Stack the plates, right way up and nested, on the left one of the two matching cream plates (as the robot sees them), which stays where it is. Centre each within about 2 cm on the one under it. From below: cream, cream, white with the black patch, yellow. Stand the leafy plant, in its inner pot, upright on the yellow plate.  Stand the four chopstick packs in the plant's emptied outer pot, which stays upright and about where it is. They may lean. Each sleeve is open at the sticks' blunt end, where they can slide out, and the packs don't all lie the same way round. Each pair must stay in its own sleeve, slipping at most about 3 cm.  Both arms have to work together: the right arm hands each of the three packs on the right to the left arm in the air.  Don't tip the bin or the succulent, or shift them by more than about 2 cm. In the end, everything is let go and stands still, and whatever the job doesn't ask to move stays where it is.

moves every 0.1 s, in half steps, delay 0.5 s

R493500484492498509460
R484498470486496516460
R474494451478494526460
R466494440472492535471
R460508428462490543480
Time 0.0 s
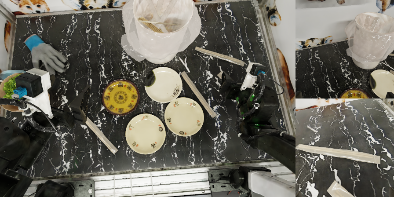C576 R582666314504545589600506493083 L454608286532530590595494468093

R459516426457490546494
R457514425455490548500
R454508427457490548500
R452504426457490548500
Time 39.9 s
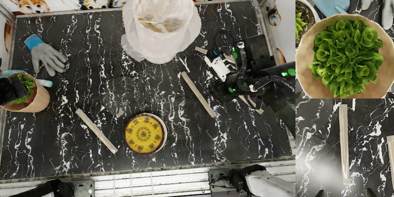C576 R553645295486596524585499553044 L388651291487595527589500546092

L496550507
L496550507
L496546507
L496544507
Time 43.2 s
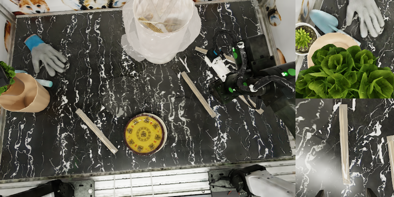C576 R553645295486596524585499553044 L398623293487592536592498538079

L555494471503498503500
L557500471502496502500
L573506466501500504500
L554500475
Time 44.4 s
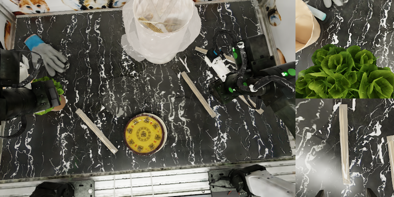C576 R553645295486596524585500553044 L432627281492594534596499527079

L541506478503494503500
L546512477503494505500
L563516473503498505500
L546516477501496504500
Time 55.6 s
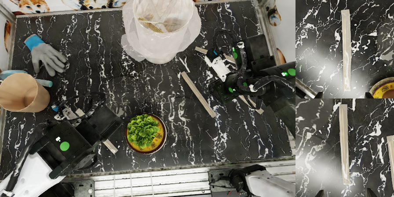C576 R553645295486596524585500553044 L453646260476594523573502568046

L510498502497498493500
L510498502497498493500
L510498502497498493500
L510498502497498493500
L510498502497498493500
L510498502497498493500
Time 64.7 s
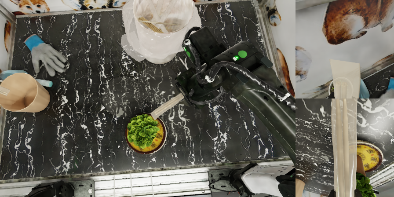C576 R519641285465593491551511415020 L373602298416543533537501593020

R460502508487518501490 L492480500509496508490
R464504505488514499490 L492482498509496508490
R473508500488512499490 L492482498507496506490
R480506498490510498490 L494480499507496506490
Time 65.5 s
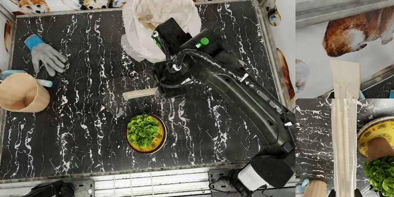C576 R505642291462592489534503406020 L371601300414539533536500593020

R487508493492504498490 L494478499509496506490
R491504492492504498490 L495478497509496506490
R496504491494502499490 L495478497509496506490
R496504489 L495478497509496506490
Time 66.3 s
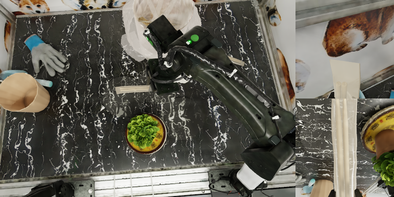C576 R501642293461592489529501404020 L370601300414538533536500593020

R498504489 L499490496
R498504489 L499492496
R498504489 L500492498
R498504489 L500494498
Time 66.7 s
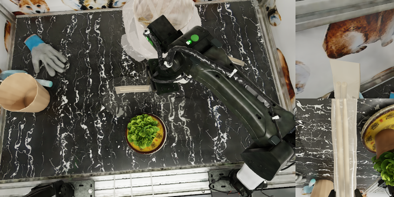C576 R501642293461592489528501404020 L370599300413536533535499594020

R498504489 L500492498
R498504491 L500494498
R498504491 L500492498
R498504491 L500492498
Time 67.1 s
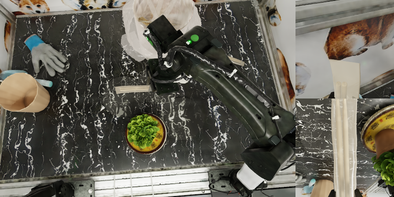C576 R501642292461591489528500404020 L370599300412535532534499594020

R497504493 L500494498
R499504494 L500494498
R501504496 L500492498
R501504496 L500494498
R501504496 L500494498
R499504496 L500494498
R499504496 L500494498
R499504496 L500494498
L500494498
L500494498
L500494498
L500510498
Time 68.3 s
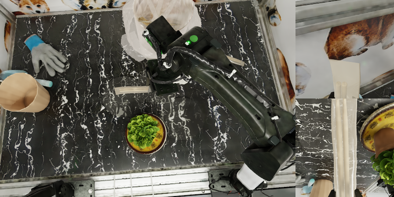C576 R500643292461591488528500404020 L370599300412535532534499594020

L498528498
L498558498
L497578497
L496574499
L495570503506502501490
L497566503510502502490
L497566503510502502490
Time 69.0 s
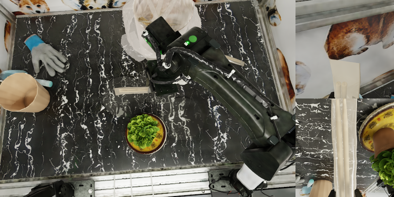C576 R500643292462592488529499404020 L370605299412536531534500594020

L499568506510502502490
L496570507510502502490
L496564509508502502490
L496560511506504501490
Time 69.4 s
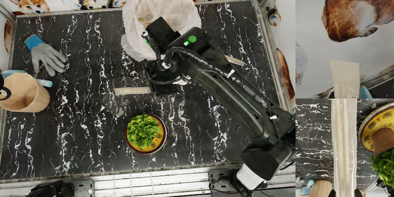C576 R500643291462592487529499404020 L369620298412537530533502594020

L497560514504504501490
L499564512
L501558513
L502550511
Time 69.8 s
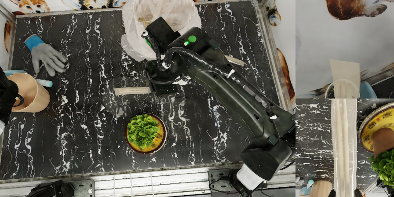C576 R500643291462592487529499404020 L369630297412536530532500595020

L502532511
L502522509
L503518507498504498528
L503520505497504497528
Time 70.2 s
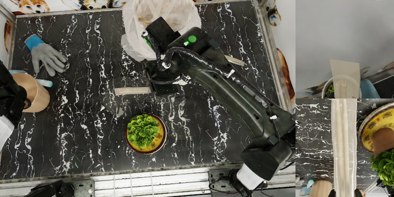C576 R500643291462592487529499404020 L368638297411535531532498595020

L503520505497504497522
L503518503497504497500
L503518503495504497500
L503518503495504497500
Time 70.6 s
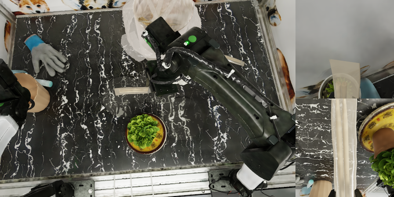C576 R500643291462592487529499404020 L368639298411534532532496595035

L515504499495504497500
L528492496495504497500
L548470488495504497500
L561444480498504500500
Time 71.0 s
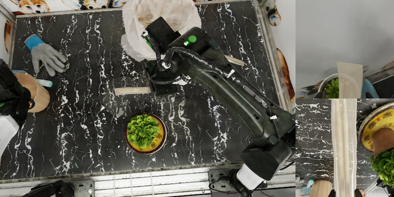C576 R500643291462592487529499404020 L368640298411533532532496595046

L576436479502514500530
L580442478504522501530
L557470481500518500517
L555496483496526499500
L560516486494536501500
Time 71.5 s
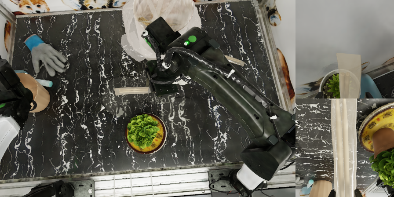C576 R500643291462592487529499404020 L375636297413535534535497593053

L574518489496550499500
L582502501504558499500
L582492509508560500500
L583494512508562500500
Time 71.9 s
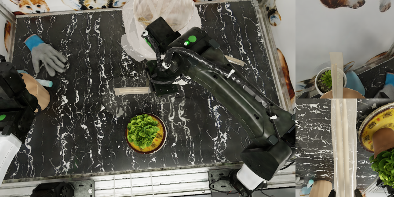C576 R500643291462592487529499404020 L384628294416532545545493589076

L585498512508562502500
L585498512508564502500
L585498512508564502500
L585496512510566502500
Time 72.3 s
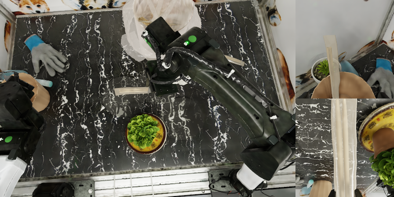C576 R500643291462592487529499404020 L393629291427531561562491578076

L588496511510566502500
L590496509510566502500
L591494507510566502500
L587492504510566500500
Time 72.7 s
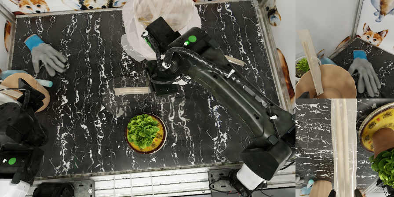C576 R500643291462592487529499404020 L405629290449527582582488556076

L585492502512566501500
L586492500512568501500
L591494497512568503500
L593490495514568503500
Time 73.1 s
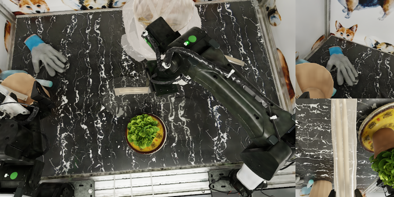C576 R500643291462592487529499404020 L416629290474523594594486530076

L593488493516570503500
L592486491516570501500
L592486489516568501500
L595484486516570501500
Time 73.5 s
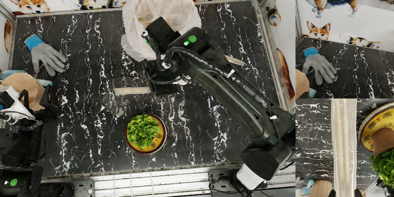C576 R500643291462592487529499404020 L423629289496520598598484507076

L594488483516568501500
L592486481518568502500
L592484479518568502500
L593482477520568502500
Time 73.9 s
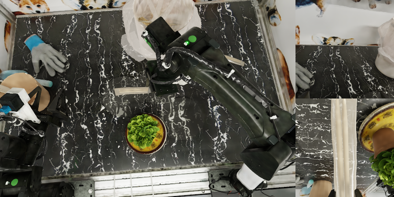C576 R500643291462592487529499404020 L436628288528514595595484475076

L596480473520568502500
L596474469522568503500
L598470470524568501500
L598464472524566501500
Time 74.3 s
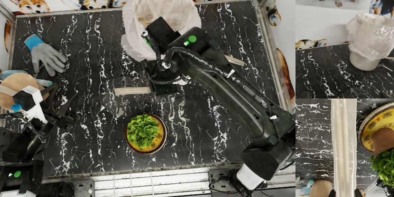C576 R500643291462592487529499404020 L445629288550511586586484452076

L600460480527566500500
L601458485529564500500
L598464492527560500500
L589468496525554499500
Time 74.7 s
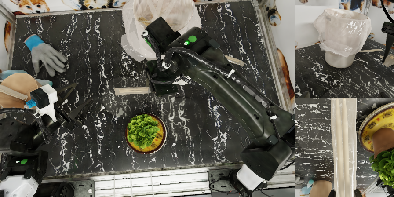C576 R500643291462592487529499404020 L457630285572509568569484429076

L570470497523544499500
L558474496518530500500
L550478494515520499500
L544482495510514500500
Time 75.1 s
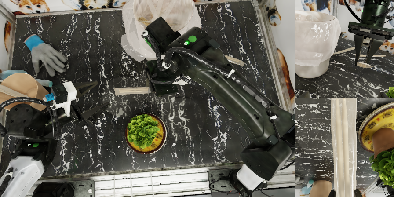C576 R500643291462592487529499404020 L471629285589505545545488412076

L537486500508508500500
L530488504506506499500
L527490506506504499500
L527490506506504499500
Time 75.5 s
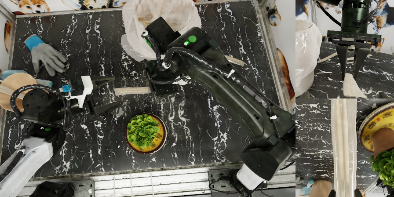C576 R500643291462592487529499404020 L480627286595502531531494405076

L527490506506504499500
L527488506506504499500
L522488505506504499500
L516488501504504499500
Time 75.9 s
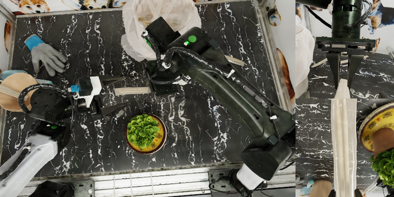C576 R500643291462592487529499404020 L485627286596502529529495404076

L510488500504504499500
L511490498504504499500
L511490498504506499500
L511490498504506499500
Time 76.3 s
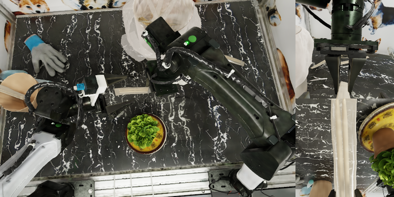C576 R500643291462592487529499404020 L487627287596501529529495404076

L511490496504506499500
L511488496504506499500
L511488496504506501500
L511488496504506501500
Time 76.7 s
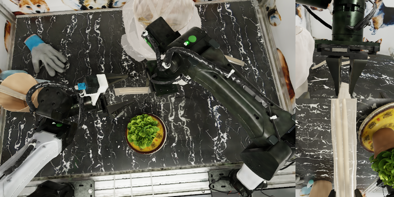C576 R500643291462592487529499404020 L487627287595501530530495405076

L511490496504506501500
L511492496504506501500
L509492494502506500500
L509492496502506500500
L509492494502506500500
L509492494502506500500
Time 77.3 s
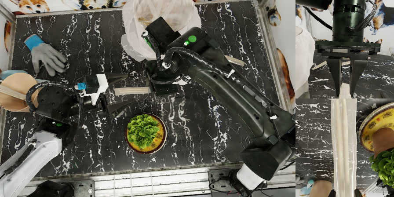C576 R500643291462592487529499404020 L487627287595501530530496405076

L509492494502506500500
L511492494502506500500
L511492494502506500500
L509492496
L507494495
L507494495
L507496495
L507494495
L507494495
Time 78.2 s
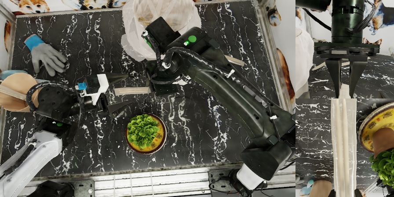C576 R500643291462592487529499404020 L488626287596501529529496404076

L507494495
L507494495502504500460
L507494495502504500460
L505496497502504500460
L505496497500504500463
L505496497500504500473
L505496497500504500482
L505496497500504500482
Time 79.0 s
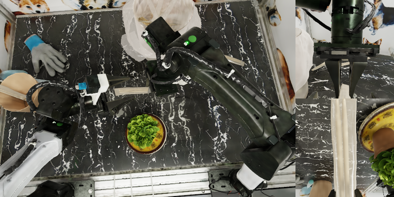C576 R500643291462592487529499404020 L488626287596501529529497404033

L504496499500504500482
L504496499
L504496499
L504496499
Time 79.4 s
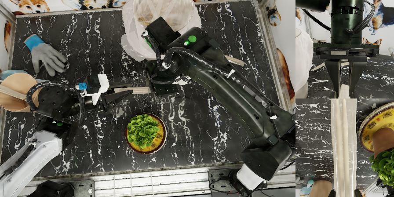C576 R500643291462592487528499404020 L488626287596501529529497404019

L502496498
L502496498
L502496498
L502496498
L502496498
L502496498
L502496498
L502496498
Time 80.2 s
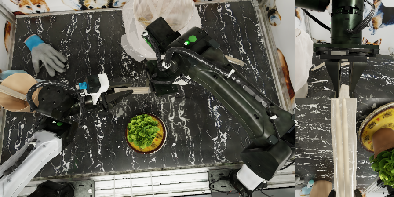C576 R500643291462592487528498404020 L488626287596502529529497404019

L503496497
L501496496
L501496496
L501496496
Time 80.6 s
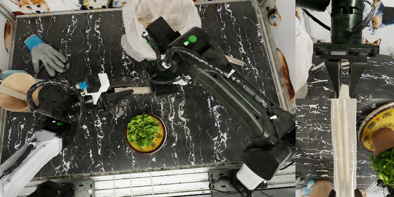C576 R501643291462592487528498404020 L488626287596502528528496404019

L501498496
L501498496
L501498496
L501496496
L501498496
L501498496
L501498496
L501498496
L501498496
L501498496
R500500500500498500536
R500500500500498500536
R500500500500500500528
R501500504 L499502504
R503500505 L497506505
R503500505 L497506505496494499490
R503500505 L497506505496494499490
R518492510 L497506505496494501490
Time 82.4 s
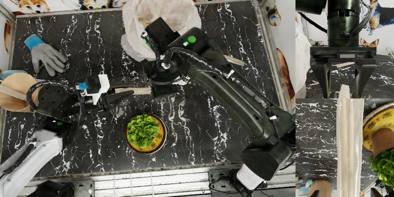C576 R500643291462592487531499405054 L489625286597500526526498403019

R534484513 L497510505496494501490
R555476522502500500500 L479506502496496501490
R570472527506494499500 L462502496496496501490
R572474528512486501490 L438494495491488504490
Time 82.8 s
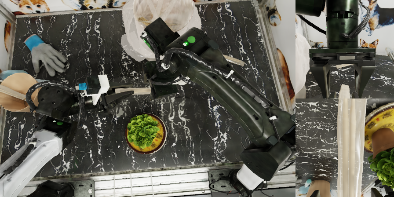C576 R500643291462592487531499405054 L489624286597500526526499403019

R563478522516478501490 L416488499486482509490
R552480515518474502494 L417496497481480510490
R550480515520472502500 L416506502475476513490
R550482513520472500500 L416508509470474516490
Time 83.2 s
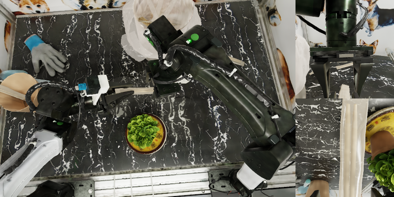C576 R506642294463592487534500406052 L487623286597499526526500403019

R554484516520474500500 L413502514468472516490
R556488514521472498500 L414498512468470516490
R556490514523472499500 L412506508466470515490
R554490514523472499500 L415512504466472515490
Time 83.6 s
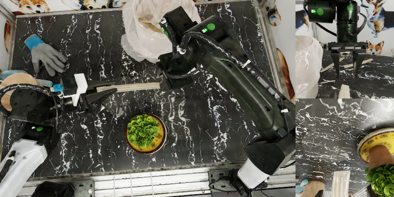C576 R511642297463592488547507412045 L474617286593503536536499407019

R554490516523472499500 L413510504466470515490
R553488519525472499500 L414508502466470515490
R551490519523474499500 L418510499466470515490
R551490519523472499500 L416512501466468515490
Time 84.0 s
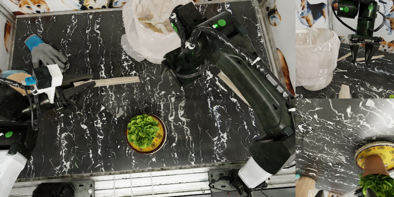C576 R517642300463592489561515422045 L460611290586512549550495414019

R551490521525472499500 L412516502464468515490
R549490519525472499500 L414520502465468513490
R549490519525472499500 L412516500465468513490
R551488521527472500500 L415514496465468513490
